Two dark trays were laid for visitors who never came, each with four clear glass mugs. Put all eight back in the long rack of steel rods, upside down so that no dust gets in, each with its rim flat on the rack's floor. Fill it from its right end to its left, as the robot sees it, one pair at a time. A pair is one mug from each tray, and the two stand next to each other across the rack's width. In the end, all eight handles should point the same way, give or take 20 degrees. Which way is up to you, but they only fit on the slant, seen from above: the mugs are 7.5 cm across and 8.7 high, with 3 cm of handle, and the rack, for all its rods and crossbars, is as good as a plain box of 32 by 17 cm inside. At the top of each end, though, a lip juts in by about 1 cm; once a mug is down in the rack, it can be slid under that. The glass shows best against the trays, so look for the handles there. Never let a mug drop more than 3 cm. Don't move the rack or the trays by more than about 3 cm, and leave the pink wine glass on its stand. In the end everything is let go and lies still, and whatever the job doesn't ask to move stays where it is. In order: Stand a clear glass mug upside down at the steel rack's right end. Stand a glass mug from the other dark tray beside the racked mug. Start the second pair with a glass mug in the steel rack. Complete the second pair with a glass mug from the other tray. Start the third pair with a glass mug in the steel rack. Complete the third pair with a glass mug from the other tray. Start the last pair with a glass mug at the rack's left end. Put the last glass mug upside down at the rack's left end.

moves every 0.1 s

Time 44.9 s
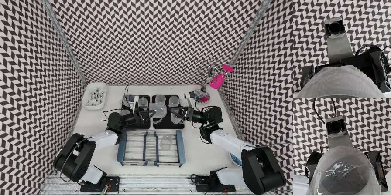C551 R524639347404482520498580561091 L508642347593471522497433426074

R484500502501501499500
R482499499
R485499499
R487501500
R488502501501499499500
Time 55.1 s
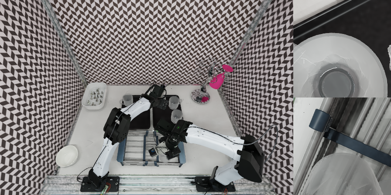C551 R522694308482597487457504590065 L522696403534575557587498451091

R506513497501485506490 L505513517
R506508497500486505490 L503512516
R508505496500487504490 L501511515
R509504496499488503490 L501512514
R510503495499488503490 L499512511
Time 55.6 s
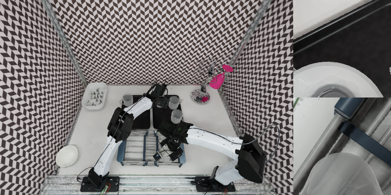C551 R525699308483597485442503581065 L525698407535574558587497451091

R510500495498488503490 L497512508
R510499495498489502490 L496512505
R510500495498489502490 L495511504
R511501495498489501490 L495511504
R510502495498492501490 L495511504
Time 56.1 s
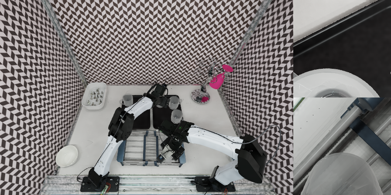C551 R527699308483597483431501572065 L525699408535574558587497451091

R509502495498495501490 L495511504
R508502495 L495509503
R508503495 L496505502
R507503496 L498500502
R507503496 L500497501
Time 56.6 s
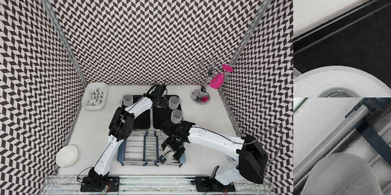C551 R527699308482597482428500570065 L524702409533575557588497452091

R506503496 L501497501
R505502496 L500499500
R504503496
R504503497
R504503497
R503502497
R503502497
R503502497
R503502498
R503502498
R503502498
R503502498
R503502498
R502502498
R502502498
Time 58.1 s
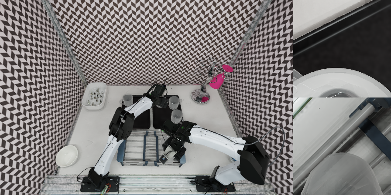C551 R528699307482597481428500570065 L524701409534575557588497452091

R502502499
R502502499
R501502499
R501502499
R501502500
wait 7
R501502500500500499514 L500498500500500501460
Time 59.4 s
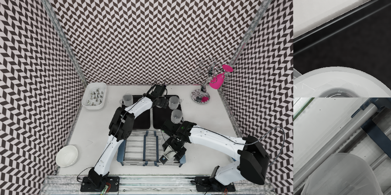C551 R529699307482597481428501570065 L524702409533575557588498452082

R501502500500500499507 L500498500500500501460
R501502500500500499505 L501498500500500500460
R497497502 L500498500500500500460
R497492503502500502500 L500499499499500501460
R498489503503500502500 L499499498
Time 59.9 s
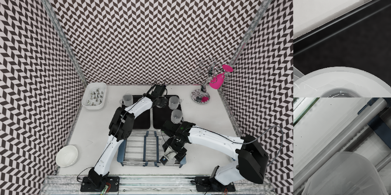C551 R530701306485597479429504570072 L523702409533575557588498452073

R498481503504500503500 L498491497498500501490
R497473503505500505500 L497483496497500502490
R497462504508501509500 L499466494497501500490
R494454505510501513500 L502450495498501497490
R491445506514500519500 L507436496498502489490
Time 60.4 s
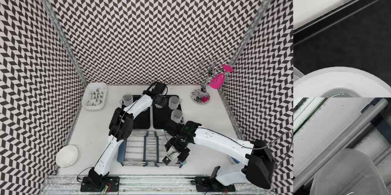C551 R532694305482597482429499570072 L522697407531580552587497451073

R488439507517500523500 L509429495497503482490
R486446509516500524500 L508436493496503479490
R485453510513500523500 L504441494496502479490
R483461511510500522500 L504443495498501480490
R483463511509500522500 L506442497499501479490
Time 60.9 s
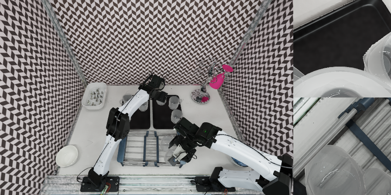C551 R532681305465593493432479570072 L523685404545578543584479451073

R482464513509500523520 L507442494500501479490
R482465514509500525520 L507442492501501478490
R482469515508500525511 L505444491501501479490
R483469515508499525500 L505448491501501479490
R482464518509500529500 L503450484499501475490
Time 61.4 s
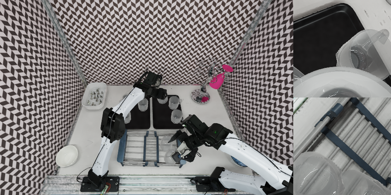C551 R531675307448585497440466573091 L523675400558572538579461453073

R483458521511501533500 L500451475497502472490
R484454523512501536500 L497448467495503469490
R484450524513501537500 L499441467496503466490
R484448524514500537500 L501437467497503465490
R485447523515500537500 L502439466497504465490
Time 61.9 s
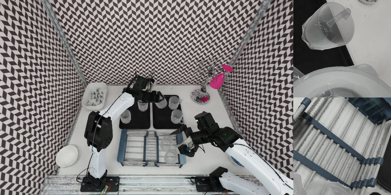C551 R530668315424565505461448576091 L517669385575559530566435463073

R488446522515501537500 L502441465497505465490
R490445521515501536500 L500443465497505465490
R492444520514502535500 L498444464496505466490
R493444519514502534500 L497443463496505466490
R495444519515503534500 L496443461496506466490
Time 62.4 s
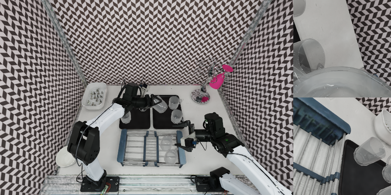C551 R529661322408535515489438578091 L514660370590536524541412475073

R497442518516504533500 L495443460495506467490
R499439518517505532500 L493444460495505467490
R500435517519505532500 L492445460496505467490
R502433514520505531500 L491447461497504469490
R504433512520505531500 L490448462499504470490
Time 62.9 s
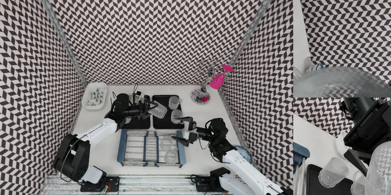C551 R529654329403506524515437576091 L510653356597509521511401491073

R504436509521505529500 L493454471501503476490
R505439506521506527500 L495461477502503481490
R503446504519505521500 L497467486504503487490
R501454502516504516500 L498474490505502491490
R498462500514503511500 L499478492506502494490
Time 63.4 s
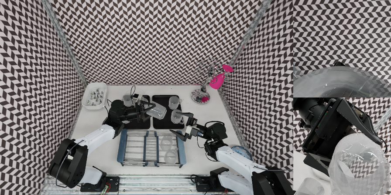C551 R528648335405488528530438573091 L509647351598496521497400496073

R496466500512503509500 L499481492506502495490
R494467503512503508500 L499482492506502495490
R492467506512503507500 L499482493506502495490
R487465510513504507500 L499484494507501496490
R484461511515504508500 L500488495506501497490
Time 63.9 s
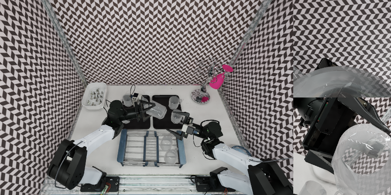C551 R523649337405488528530441575091 L508643350598492520493400493073

R483461511515504508500 L500493498503500498490
R485462511515504508500
R489461509516504508500
R494460506516504508500 L501503500
R495460504516503508500 L500503501
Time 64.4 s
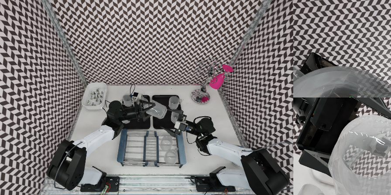C551 R517650341405488528529440575091 L508642349598490519492401491073

R495460503515503508500 L500502501
R493461503515502508500
R494462503514502508500
R494463502514502508500
R494463500514501508500
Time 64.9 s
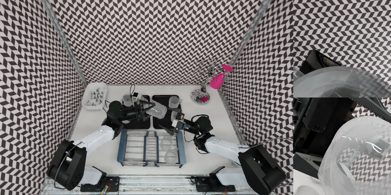C551 R515649343405488529530440574091 L508642349598490520492401491073

R494463498514500508500
R496463497514500508500
R498462496514500508500
R499462495514500508500
R498462495514500508500
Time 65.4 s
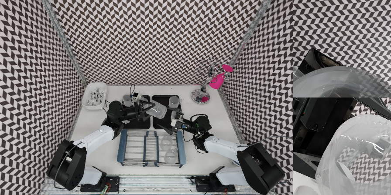C551 R514649344405488530531440574091 L508642349598490520492401491073

R499462495514500508500
R500465495513500508500
R501472495511500506500
R503481496508501505500
R503489498505501503500
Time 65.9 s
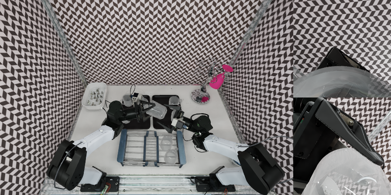C551 R513641342406480527534434567091 L508643349598491519492401492073

R502493499503501502500
R502497500
hold
R501501501
R501503502
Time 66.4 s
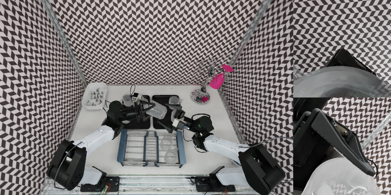C551 R514639342406477527535433565091 L508643349598491519492401492073

R500503502
R500503502
R500503502
R500503501
R500503501
R500503501
R500503501499500499460
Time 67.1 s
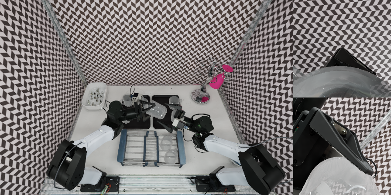C551 R514639342407477527535433565082 L508643349598491519492401492073

R500503501499500499460
R500503500499500499460
R500502501499500500460
R500502501499500500460
R500502501499500500460
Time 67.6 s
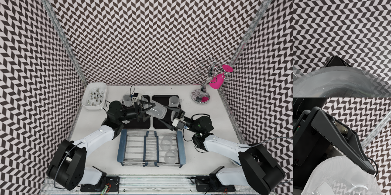C551 R514639342406478527535433566066 L508643349598490519492401492073

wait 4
R500501500
L500500500
L500500500501501500519
R500501500 L500501499500501500519
R502502498499499499490 L497500500501502500517
R506499494 L493503501500503501500
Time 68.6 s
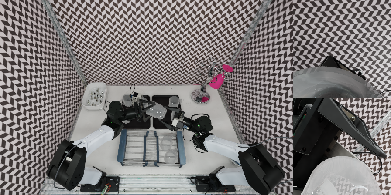C551 R513641342406479528534434567066 L508642349598490519491401490091

R510506490498498496490 L482505507499504502500
R514512487496497493490 L471507514498504503500
R512515488496496487490 L464511523498501506500
R506517487496494483490 L464513527499500508500
R498519485496491478490 L472516524502502512500
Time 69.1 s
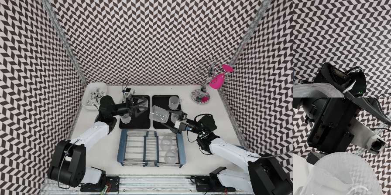C551 R517647339404494527525437574066 L497640355598493518495401484091

R495512484499490477490 L481526517502505515500
R494504486501490477490 L485534514500505517500
R495503485502490476490 L485538513498505518500
R495508483500489475490 L484541512496504519500
R495511481499488475490 L483542510495504519500
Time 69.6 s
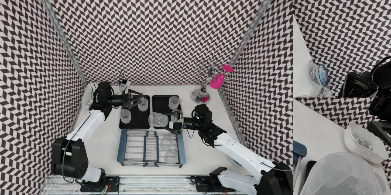C551 R516654337405526519500439580066 L491641365598509517514406469091

R495513481498488474490 L482545506494504520500
R496516482497489474490 L480546505494504521500
R497516482497489474490 L477548506494504524500
R497513482497488475490 L473548506495504526500
R497511482496488475490 L471548506496504527500
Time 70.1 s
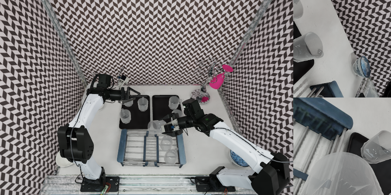C551 R514663333419559506472453583066 L483647374593533517537416460091

R497509483496488476490 L470547505496505528500
R499506484497489481490 L474542502495505524500
R500503485498490485490 L477537500495504520500
R499500487498491488490 L480534497494503517500
R497497488499491490490 L481531499494503515500
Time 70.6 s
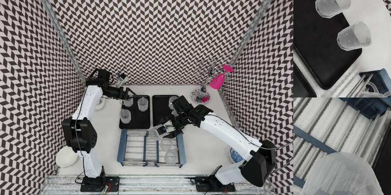C551 R514669329439579495453469583066 L476654380582554518555433450091

R494498489498490488490 L478532507496503518500
R494501487496490484490 L473534512498503522500
R492503486494489481490 L470537514499503524500
R494506484493489480490 L468538514499503526500
R494507484493489480490 L467539513499503526500
